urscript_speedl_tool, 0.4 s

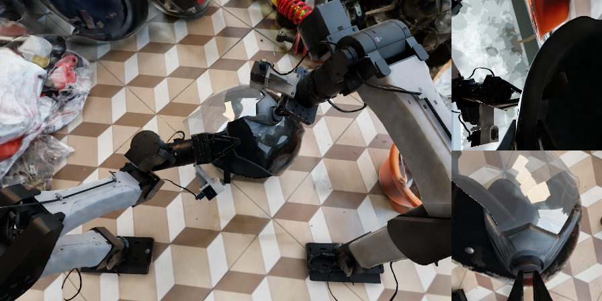R 117 485 260, -35 93 12, 34 1 94, 12. L 12 511 192, 98 -4 19, -3 94 33, 21. Camera 731, -1 95 32, 100 2 0

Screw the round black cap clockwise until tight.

speedl(in_tool([0.001, 0.000, -0.001, -0.01, -0.01, -0.26]), a=5) # right
rq_move(226) # right
speedl(in_tool([0.000, 0.000, 0.000, 0.00, 0.00, 0.00]), a=5) # left
rq_move(255) # left
